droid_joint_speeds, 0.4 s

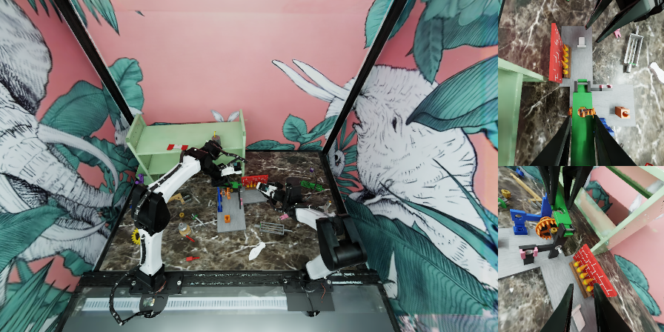R joints 11 89 38 26 -36 -48, 378 -128 130, 60 71 -37, 77 -40 50, 25. L joints -27 119 111 -64 25 53, 386 32 158, 5 -51 -86, -99 -12 2, 29. Camera -106 -46 891, 63 -2 -77, -1 -100 2

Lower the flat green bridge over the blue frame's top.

[0.00, 0.00, 0.00, 0.00, 0.00, 0.00, 0.72, 0.10, -0.14, -0.38, 0.38, 0.26, 0.02, 1.00]
